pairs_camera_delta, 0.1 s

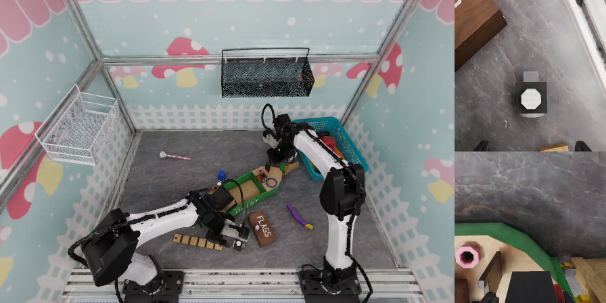R 207 39 938, -12 44 89, 88 -38 30, 42. L 9 312 787, 45 67 59, -38 74 -55, 57. Camera 886, 0 -63 -78

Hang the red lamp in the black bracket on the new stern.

R: position x=-5 y=-2 z=-3 rotation rx=+1.4 ry=-0.6 rz=-0.2 grip=-42 | L: position x=+0 y=+0 z=+0 rotation rx=+0.1 ry=-0.1 rz=-0.1 grip=-1
